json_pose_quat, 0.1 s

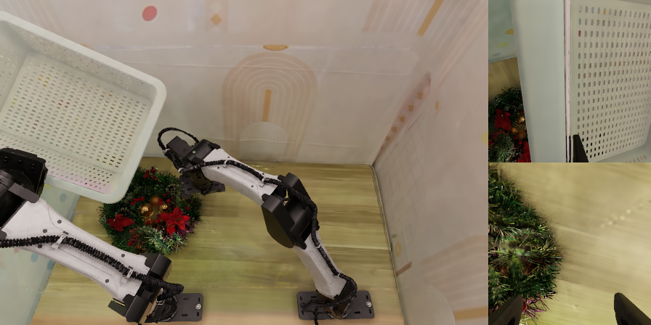R 316 137 104, 20 9 -98, 20 -98 -5, 77. L 195 406 439, 81 21 -55, 59 -42 69, 2. Camera -122 9 909, 55 0 -83, -1 -100 -1
{"right": {"position": [0.316, 0.137, 0.104], "rotation": [0.034, -0.989, -0.099, -0.105], "gripper": 0.077}, "left": {"position": [0.195, 0.406, 0.439], "rotation": [0.167, 0.717, 0.511, 0.443], "gripper": 0.002}}

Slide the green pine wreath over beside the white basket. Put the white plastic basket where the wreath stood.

{"right": {"position": [0.320, 0.131, 0.123], "rotation": [0.075, -0.984, -0.112, -0.112]}, "left": {"rotation": [0.168, 0.717, 0.512, 0.442], "gripper": 0.000}}
